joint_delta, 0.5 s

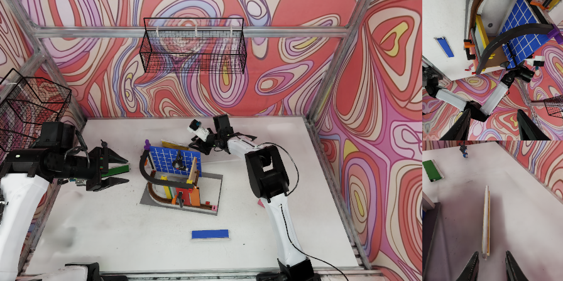R joints 22 142 107 -7 -41 -30, 534 15 64, 30 82 -49, 94 -34 0, 27. L joints -1 71 80 -74 41 -103, 249 188 293, 32 -67 -67, 94 17 28, 51. Camera -120 -59 872, 64 -1 -77, -1 -100 0

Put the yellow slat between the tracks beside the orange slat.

R504508502497505492501 L500500500500500500499
